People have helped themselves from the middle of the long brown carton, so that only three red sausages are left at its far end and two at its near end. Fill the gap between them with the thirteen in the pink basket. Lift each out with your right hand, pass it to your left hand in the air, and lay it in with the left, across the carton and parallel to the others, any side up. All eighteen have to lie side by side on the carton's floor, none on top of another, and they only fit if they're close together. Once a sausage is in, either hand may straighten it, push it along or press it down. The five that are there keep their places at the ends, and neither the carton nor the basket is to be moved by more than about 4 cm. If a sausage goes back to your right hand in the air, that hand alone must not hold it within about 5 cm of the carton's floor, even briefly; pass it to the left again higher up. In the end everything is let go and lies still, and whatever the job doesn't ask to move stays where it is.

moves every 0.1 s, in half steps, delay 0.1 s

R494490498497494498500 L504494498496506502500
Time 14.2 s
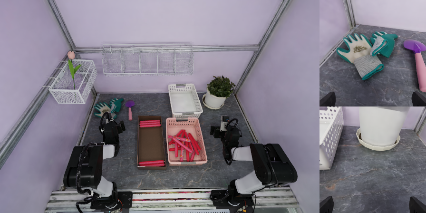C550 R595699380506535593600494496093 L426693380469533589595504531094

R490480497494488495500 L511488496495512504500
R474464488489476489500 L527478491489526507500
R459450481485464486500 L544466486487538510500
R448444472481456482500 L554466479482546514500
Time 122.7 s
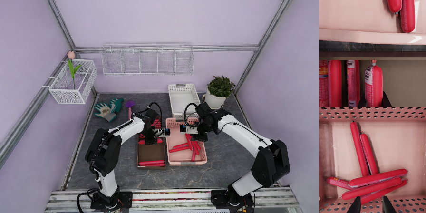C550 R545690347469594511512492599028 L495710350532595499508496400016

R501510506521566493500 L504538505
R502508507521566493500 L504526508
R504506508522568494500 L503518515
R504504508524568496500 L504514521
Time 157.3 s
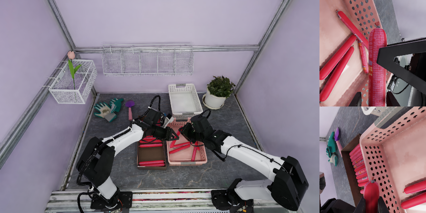C550 R529680357452567557564571471016 L525682345584554497550421464019

L503498502501500498488
L502502501500500500495
R498502499500500500514 L500504500500500500495
R500502500500500500513 L500504497500500500495
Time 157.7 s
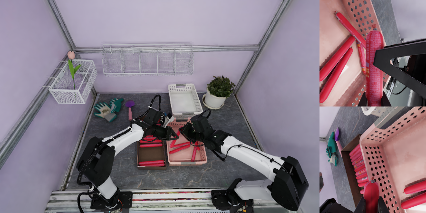C550 R529680357452567557564571471024 L525682346584554497550421464016

R505496494499498494509 L490512497505504504505
R509490489499494489500 L479520494508510506500
R527494472497486478500 L456526488517522514500
R546504454497480468500 L433534478522530520500
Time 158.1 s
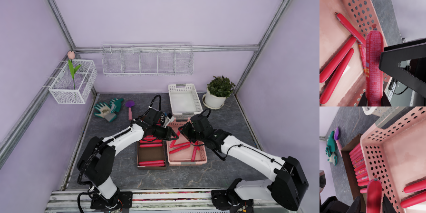C550 R529678356453568556567569473028 L524683345583556496550424458016

R558516449497478462500 L413532472526534525500
R561526451495478458500 L401526468527536524500
R552532462494482462500 L413514465524532521500
R550526478494480459500 L415510466527536521500
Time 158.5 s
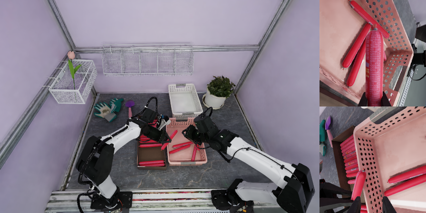C550 R536679348458577549581556482028 L511689343574567492551437442016

R550512491496480456500 L416510468530540521500
R560508491497476452500 L417516473532544525500
R569524483495476448500 L419518477533544526500
R577542476491474443500 L430516479535546527500
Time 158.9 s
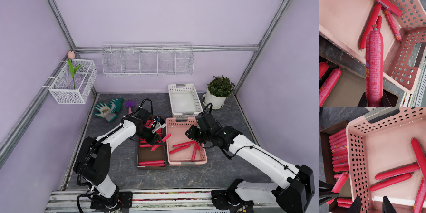C550 R540676348465581547589544492028 L501692342566575491546450427016

R574544474490476444500 L436516478533544526500
R556532480493482457500 L453506479524534518500
R549528485493482457500 L458502482524532518500
R548526487493482457500 L459500484522532520500
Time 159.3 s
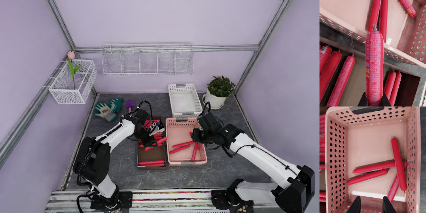C550 R548680345477588541597523503028 L495696342554584492535468412016

R543522490494486462500 L465498483519528518500
R540522491495486461500 L466496481519528518500
R539520490494484459500 L468494483521530519500
R535520491494486462500 L471492482519526518500
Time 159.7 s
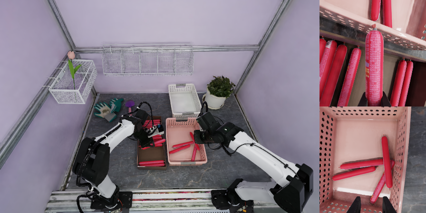C550 R551680345486591540599511510028 L491698342547588495528479406016

R533518490493482457500 L473494479522532520500
R533518487494480452500 L474496478524534524500
R525518487494480455500 L477498474521532522500
R524518488495484461500 L478500470516528518500
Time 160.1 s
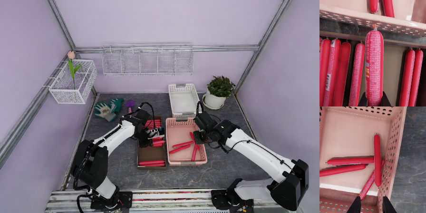C550 R553681344496592538598496520028 L490697342538593501515495401016

R523516490495492471500 L479502471507518513500
R521514493494496478500 L482502474503510510500
R518514494495500484500 L486500476501506506500
R515514494495500486500 L486500476
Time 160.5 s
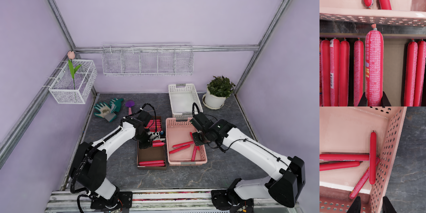C550 R554681344502593538597489524028 L489697342533594503509500400016

R515512494497500488500 L486500476
R515512494497500488500 L487498477
R512512494496502489500 L491498483
R509510495496502492500 L493500487
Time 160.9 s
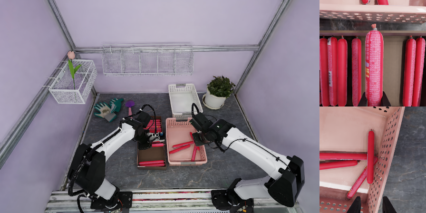C550 R555682344506593537596485524028 L488697340533594504507501400016

R505508496 L494502488
L495504491
L498500496
L500500497
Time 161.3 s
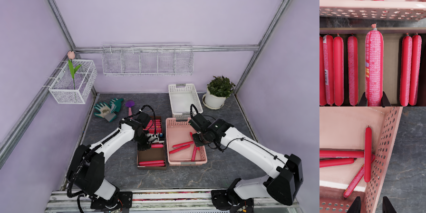C550 R556683343507593536596483524028 L487697339532595502507500400016

hold
hold
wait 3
R496508502497500500500 L504508511
R495516504496500499500 L507516521
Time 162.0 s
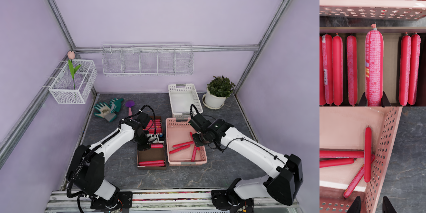C550 R556683343508593536596483524028 L487697339532595502507500400016

R489542507490502497500 L505536532
R487562510485504493500 L506558541498500499500
R488574509482504494500 L503572535
R492576504481504495500 L502578524
